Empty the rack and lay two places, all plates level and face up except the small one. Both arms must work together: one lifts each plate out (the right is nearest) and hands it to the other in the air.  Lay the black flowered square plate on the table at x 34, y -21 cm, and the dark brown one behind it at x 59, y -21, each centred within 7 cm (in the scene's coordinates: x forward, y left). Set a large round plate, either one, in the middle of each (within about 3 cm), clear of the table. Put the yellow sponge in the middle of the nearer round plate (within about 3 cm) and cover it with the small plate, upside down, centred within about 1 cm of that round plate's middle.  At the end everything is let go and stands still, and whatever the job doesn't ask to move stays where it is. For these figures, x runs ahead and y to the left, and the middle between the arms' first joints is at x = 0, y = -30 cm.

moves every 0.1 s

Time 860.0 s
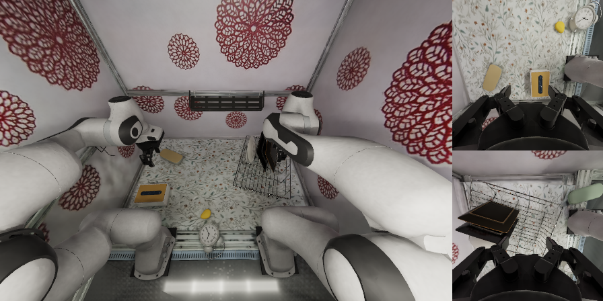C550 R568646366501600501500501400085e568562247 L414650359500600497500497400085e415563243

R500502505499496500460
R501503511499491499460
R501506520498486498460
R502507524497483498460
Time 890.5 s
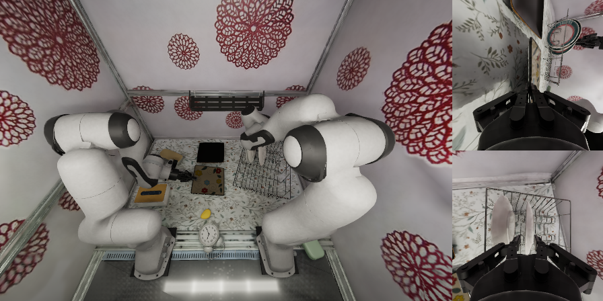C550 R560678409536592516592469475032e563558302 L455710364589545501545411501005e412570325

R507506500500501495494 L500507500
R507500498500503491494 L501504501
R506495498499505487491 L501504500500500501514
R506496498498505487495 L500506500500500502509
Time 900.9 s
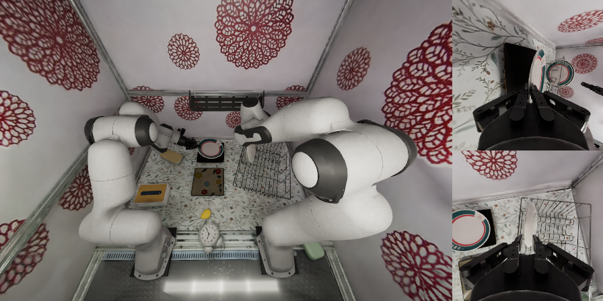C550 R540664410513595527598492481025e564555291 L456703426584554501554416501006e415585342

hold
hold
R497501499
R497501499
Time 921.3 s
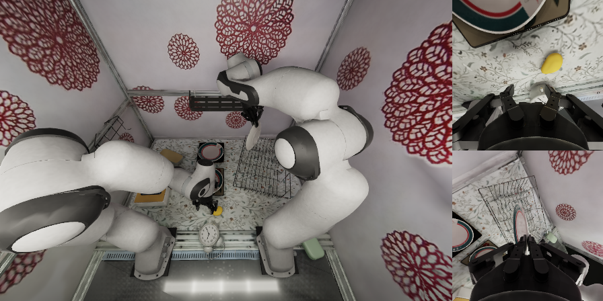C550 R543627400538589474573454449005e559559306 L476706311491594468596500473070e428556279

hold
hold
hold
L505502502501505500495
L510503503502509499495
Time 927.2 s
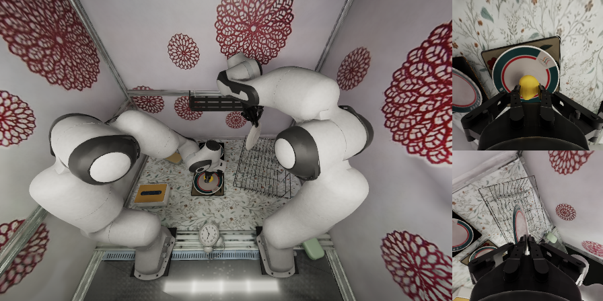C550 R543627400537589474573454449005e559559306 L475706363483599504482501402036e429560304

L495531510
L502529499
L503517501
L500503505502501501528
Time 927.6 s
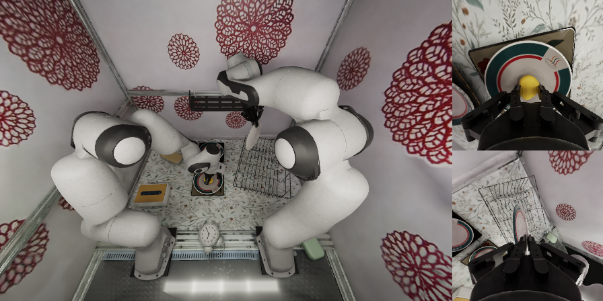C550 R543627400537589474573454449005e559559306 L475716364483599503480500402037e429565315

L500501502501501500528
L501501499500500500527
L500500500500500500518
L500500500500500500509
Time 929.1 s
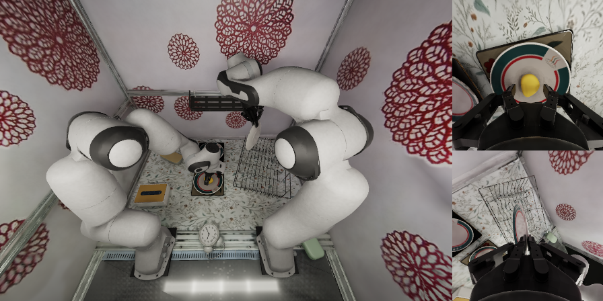C550 R543627400537589474573454449005e559559306 L475711365485599504480501402064e429563310

L498465499498500494500
L498465499497500494500
L498471500496500488471
L497477502495499483471
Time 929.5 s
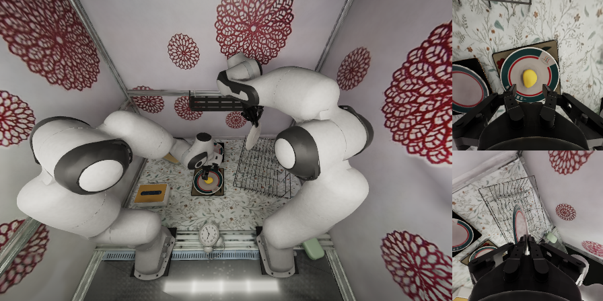C550 R543627400537589474573454449005e559559306 L475698366499600500481499402056e427558296

L494482505495499480475
L496482505495500481484
L500481504495500480493
L498481505495500480500
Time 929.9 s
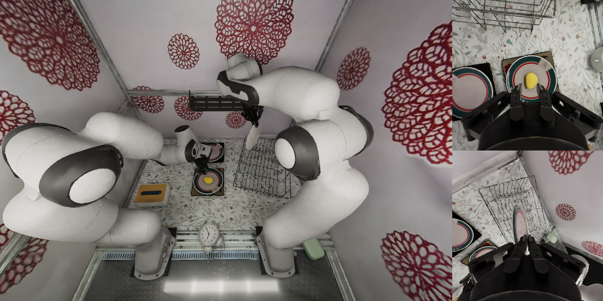C550 R543627400537589474573454449005e559559306 L473690368527596493482498402035e425556290

L496481505495500481500
L497481506495500481500
L498480506495500481500
L497481506495500480500
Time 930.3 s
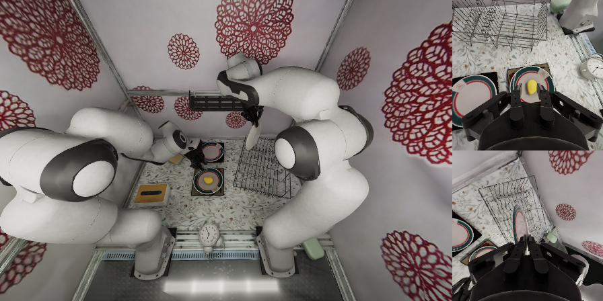C550 R543627400537589474573454449005e559559306 L472682371552584486481496402035e422556290

L497482506495500481500
L497482507495500481500
R492502497500504500496 L497482507495500481500
R484503494500508500496 L497481507495500480500
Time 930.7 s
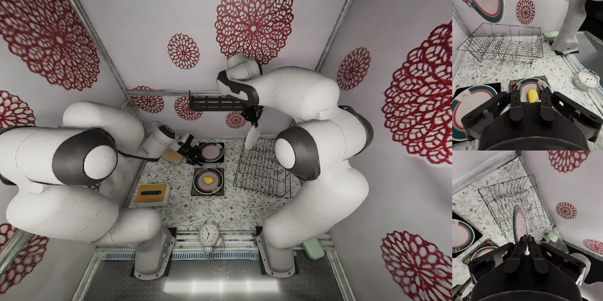C550 R542627399536589473571455446005e558559306 L470675373573565481480494402035e418557295

R473505490499513500496 L496482507495500481500
R468506489499516500496 L497483507495499482500
R479504493499510500496 L499490505497499489500
R479504492499510500496 L499490504497500489500
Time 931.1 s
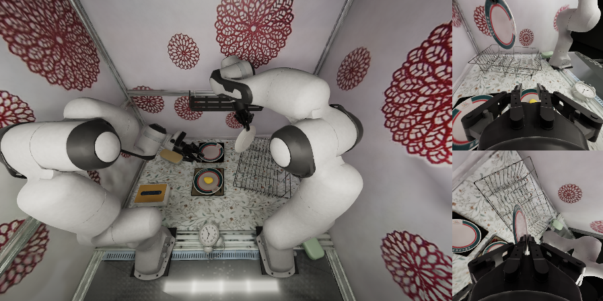C550 R531630395531589466560454434005e556560309 L469669376586547478480492402035e415558302

R474504489499515500496 L499485505496500486500
R476504491499511500496 L496488505497500488500
R477505493499510500496 L494490506497500488500
R474505490500514500496 L500485504496500486500
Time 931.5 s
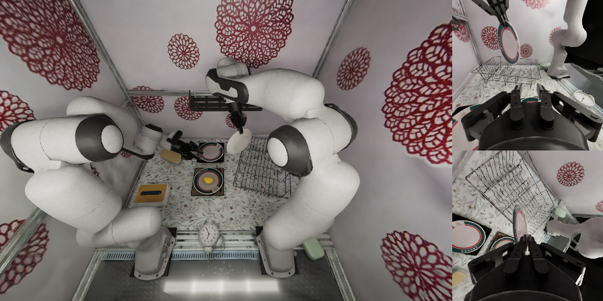C550 R521632391524589461547454425005e555561310 L468663377593528477478491403035e412560308

R477504492499511501496 L498488505497500488500
R476505492499510500496 L495491506498499489500
R474505491499514500496 L498486504497500486500
R477505492499511501496 L498487505497500488500
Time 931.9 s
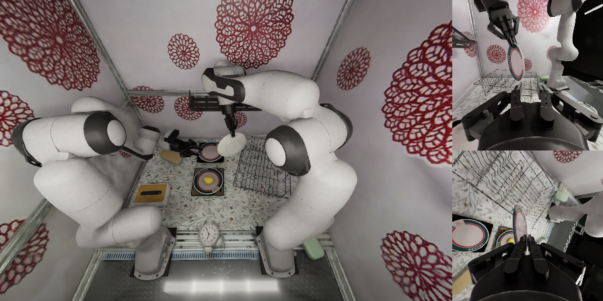C550 R511634387516589456533454418005e554562311 L467658379597510476477491403035e410563314

R480504493500508500496 L496495504498500493500
R484504494500509500496 L500494502499500495500
R483504493500509500496 L500493501498500495500
R486503494500507500496 L498497502498500496500
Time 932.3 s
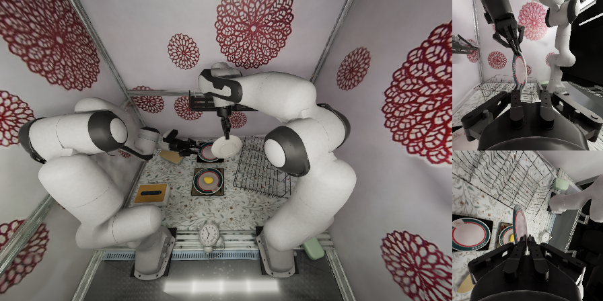C550 R504635385511589455523454414005e553562311 L466655380597502476477491403035e408565317

R490502496500505500496 L498498502499500497500
R493501497499504501496 L500498501
R493501497499503501496
R492501497500503500496
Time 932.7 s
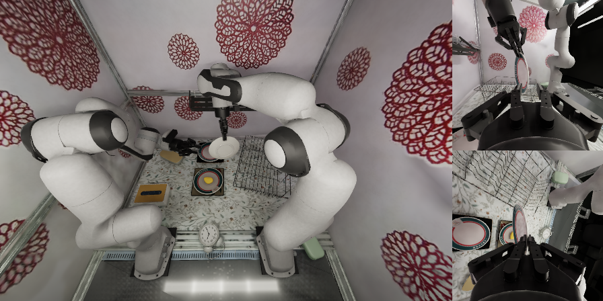C550 R501636383508588454519453414005e553562311 L466655381597500476476491403035e407566318

R492502498500504500496
R492502497500504500496
R495501498
R497500499
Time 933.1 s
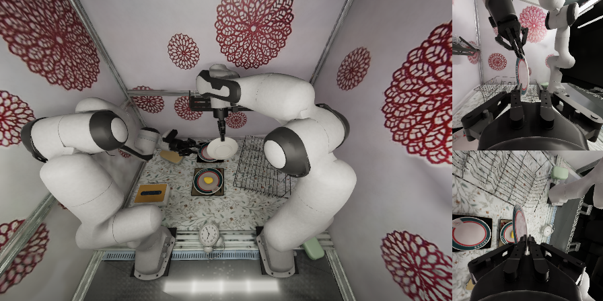C550 R498636383507589454515454413005e553562310 L466655381597500476476491403035e408566318

R498500499
hold
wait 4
L509500498
L517500496
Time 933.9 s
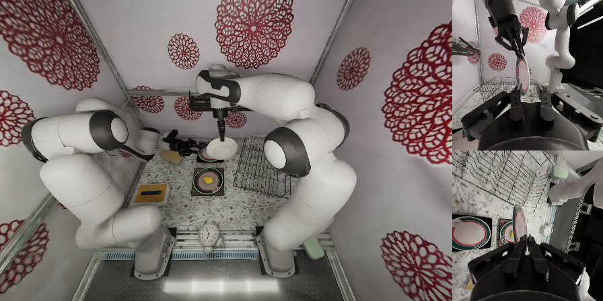C550 R498636382506589454515454413005e552562310 L468655380597499476476491403035e408565318

L525501494501499500500
L526500493
L521500494501499501465
L518500495501499501465
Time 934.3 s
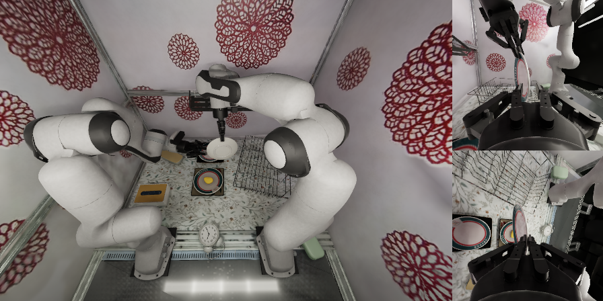C550 R498636382506589454515454413005e552562310 L478655378597499477477492403027e411564317

L509500498501499500469
L502500499500500500478
L498500501500500500487
L498500500500500500495
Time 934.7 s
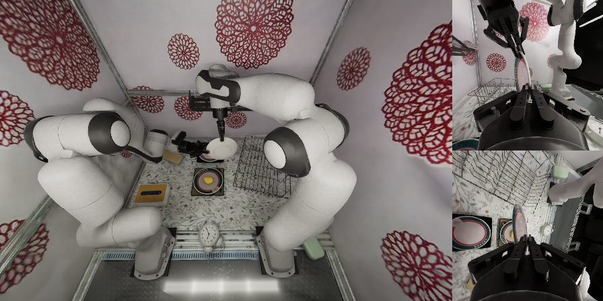C550 R498636382506589454515454413005e552562310 L480655377597499478478492403005e412564316

R501499501500500500526
R501498501500500500526
R501494503500500500525
R500492504500500500515 L500498500
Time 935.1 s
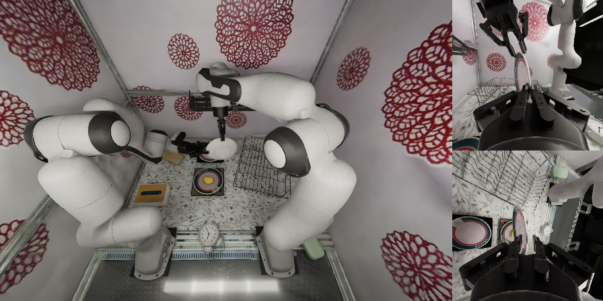C550 R498634383506589454515454413029e553562311 L479656377597499478478492403005e412564316

R499482510500500500506 L501498500
R500474515
R515481511503499500540 L500500500499500501496
R529494503506498501540 L499500500497500501496
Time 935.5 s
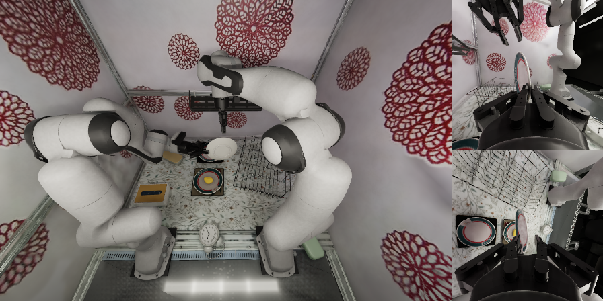C550 R502626388506590456516456412040e553562312 L479655377597499478478491403005e412564316

R534503497508497501540 L499501499497500501496
R532505495508497502540 L497502498494500502496
R531509495508497501531 L496504497491499503496
R534513494508498502521 L495505497490499503496
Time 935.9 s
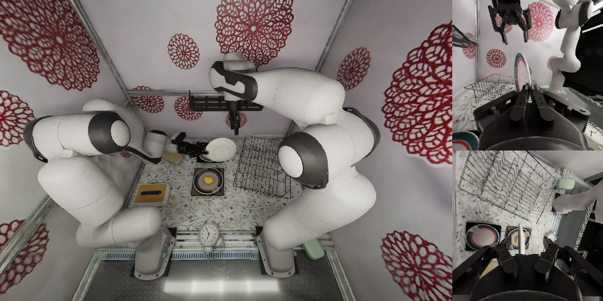C550 R516628387506594467520467408078e559557300 L478657377598500478479480404005e411564316

R521508496505499501512 L497503498494499502496
R520507496505498501500 L497503498494500502496
R525509497506497501500 L495504497490499503496
R536511494508498502500 L494506496488499503496
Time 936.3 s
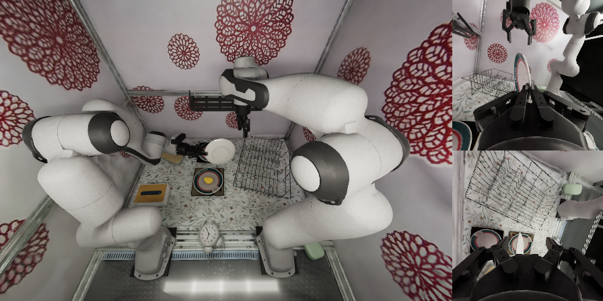C550 R527630385505597475522475406085e564555290 L477658376598501479480467408005e411564316

R523506494506499502500 L496504497493499502496
R519507496506498501500 L497503498493500502496
R525510497506497501500 L496504498490500503496
R537512494508497502500 L494506497489499504496
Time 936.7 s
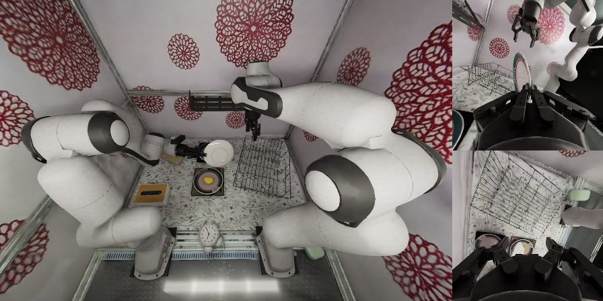C550 R538633384503599484525483405085e568555280 L475660375598502480483455413005e411564316

R523507494505498502500 L496505498493499502496
R519507495505498501500 L497504497493500502496
R524509498506498501500 L496504497489500503496
R537510495509498502500 L494506496488499504496
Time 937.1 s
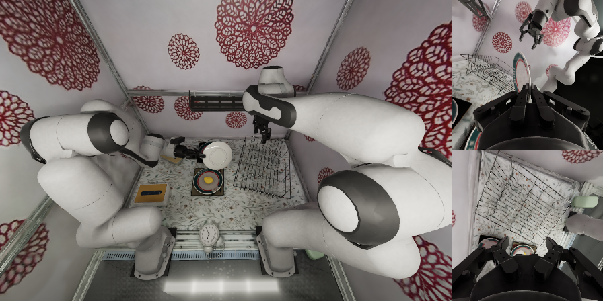C550 R549635382502600492528492404085e571556271 L474661374598503480485442420005e410564316

R534509492508497502500 L492508496485499504496
R526509494507497501500 L492509494483499505496
R513507498504499501500 L492509495482499505496
R504504500 L492509495482499505496
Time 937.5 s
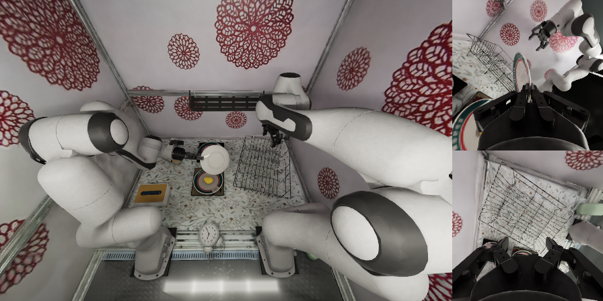C550 R559637381500600500530500405085e574557262 L470665372598505481492423437005e410564316

R497501500 L492508495482499505496
R498501500 L492509496482499505496
R499502500 L492510495482499505496
R499502500 L492512495482499505496
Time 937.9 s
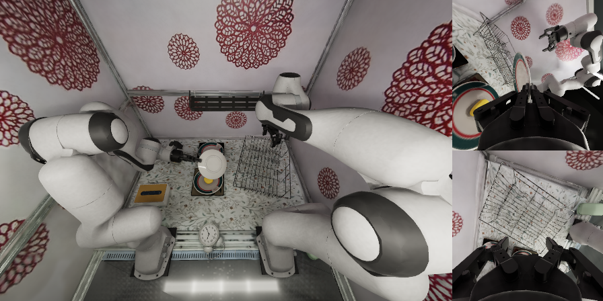C550 R559637381500600500530500405085e574557262 L467668370598507481499409460005e409565317

L492519495482498505496
L492524495482498505496
L493527495485499504496
L494522497489500503496
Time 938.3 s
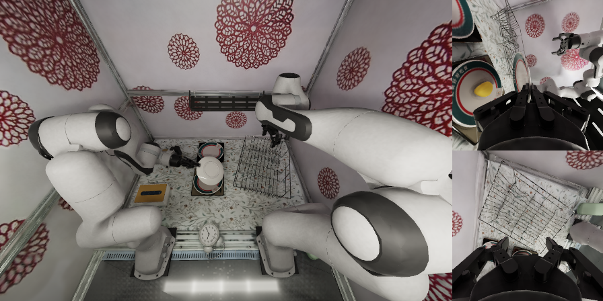C550 R558638381500600500530500405085e574557262 L465678368598509481506402482005e407568322

L496517499492500502496
L497514499494500502496
L498510498495500501496
L498508499496500501496
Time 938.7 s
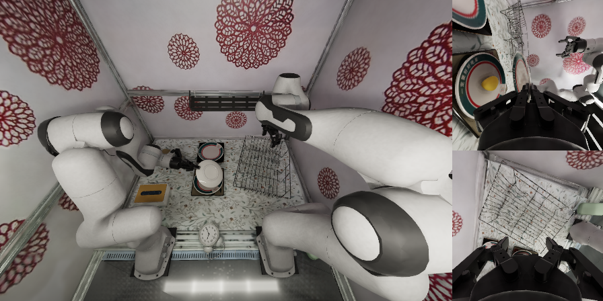C550 R558638381500600500530500405085e574557262 L463683368598510481508401491005e406571326

L498507499496500501496
L498508499496500501496
L498509498497500501496
L499508499497501501496
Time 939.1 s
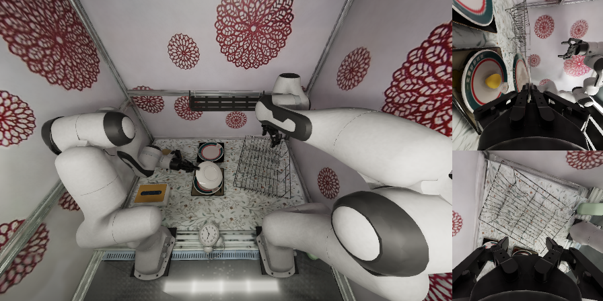C550 R558638381500600500530500405085e574557262 L463686367598510481509401496005e406572328

L499507499497501501496
L499504500
L499502499
hold
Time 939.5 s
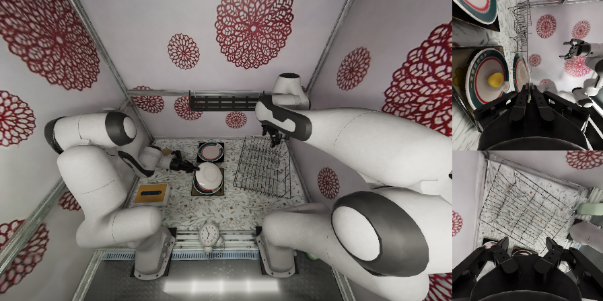C550 R558638381500600500530500405085e574557262 L463687367597510480510401497005e406574330

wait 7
L501507500499499499496
L502514500498498497496
L502516501498498496496
L501513502499499497496
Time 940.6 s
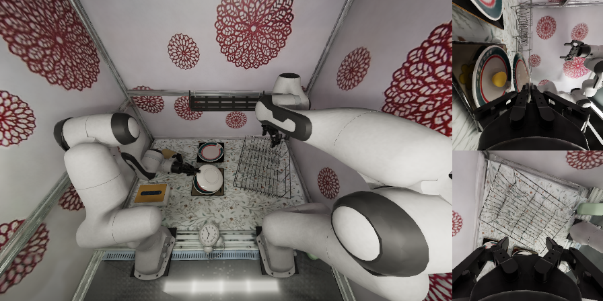C550 R558638381500600500530500405085e574557262 L463692367598506481507400500005e405577334

L500507503
L500506502
L501505501
L501503501
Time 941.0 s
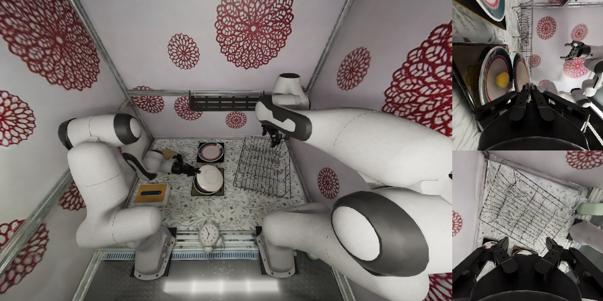C550 R558638381500600500530500405085e574557262 L463694367598506481506400500005e404579336

L501499501501501502514
L501497501502502504509
L502495500503501511520
L503495499504500515511
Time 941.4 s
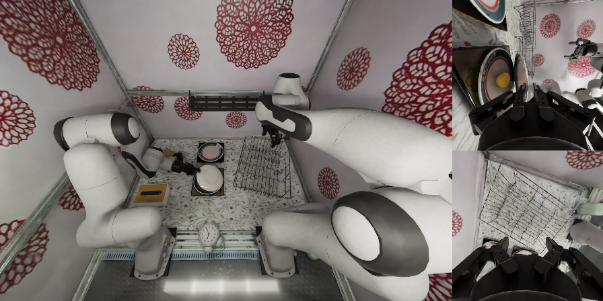C550 R558638381500600500530500405085e574557262 L463693368597515480515401497021e406575331

L504496497504499518522
L505498499503499517514
L505503500503499517526
L505504499503500517518
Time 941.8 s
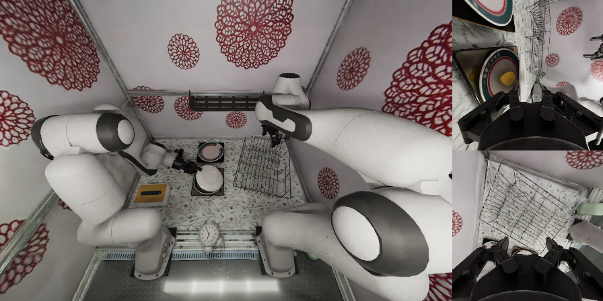C550 R558638381500600500530500405085e574557262 L465692367590539481539408492047e413565318

L502509499504500517512
L500512499504500517500
L497516500503499517500
L497517500503499518500
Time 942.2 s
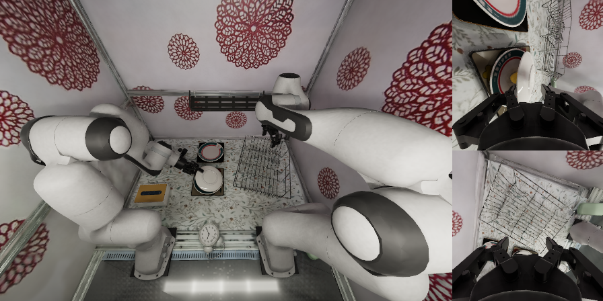C550 R558638381500600500530500405085e574557262 L465697367578561484559421488055e417561310

L496517501504500518500
L496518501504500517500
L496519501503499517500
L496519501503500517500
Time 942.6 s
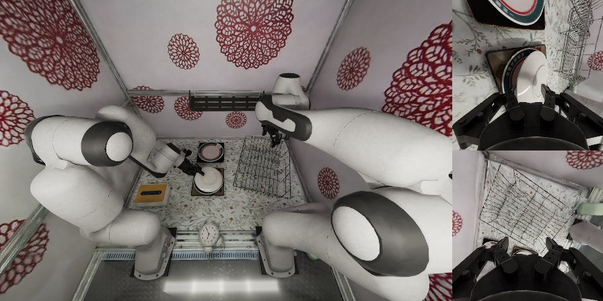C550 R558638381500600500530500405085e574557262 L463705367561578488577438484055e420560308

L497513501503500513500
L498508501502500507500
L494505501501500504500
L491503503501500503500
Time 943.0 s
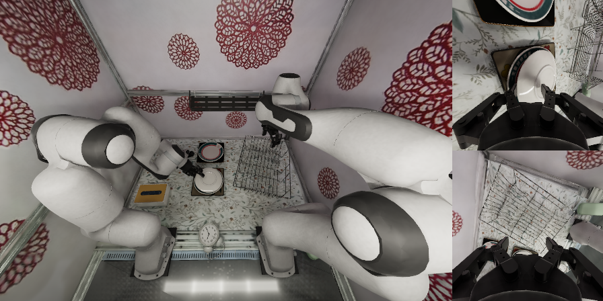C550 R558638381500600500530500405085e574557262 L462708367553584489583446483055e422560307

L490501504501499503500
L488501504501499503500
L487499503501500503500
L486497503500500503500
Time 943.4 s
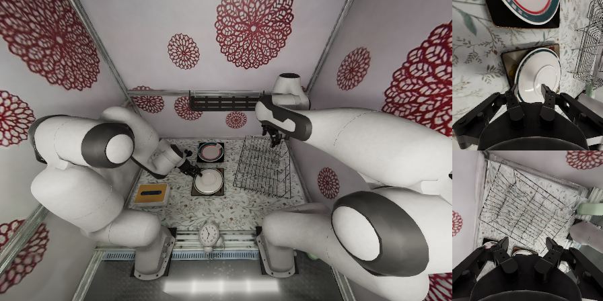C550 R558638381500600500530500405085e574557262 L458708368550586490584449483055e421560306

L485484503
L486473503
L483458503501500500530
L479454502501500501530
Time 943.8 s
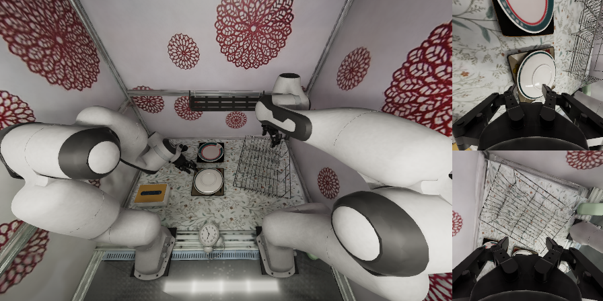C550 R558638381500600500530500405085e574557262 L452695370549586490585450483062e418557295

L476453503500500501527
L477454504500500501518
L481465504500500501509
L485473503
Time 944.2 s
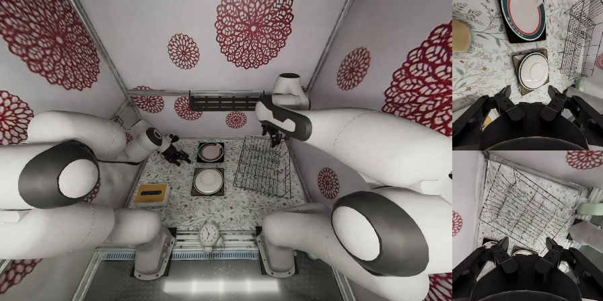C550 R558638381500600500530500405085e574557262 L443678371549587490585450483085e416555280

L494489501
L498497502
L499503501
L499502502
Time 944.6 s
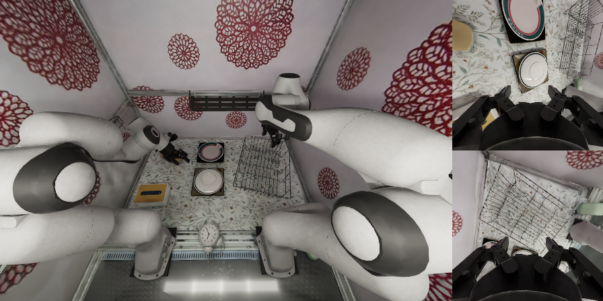C550 R558638381500600500530500405085e574557262 L443676371549587490585450483085e415555279

L499501502
L499501502
hold
hold
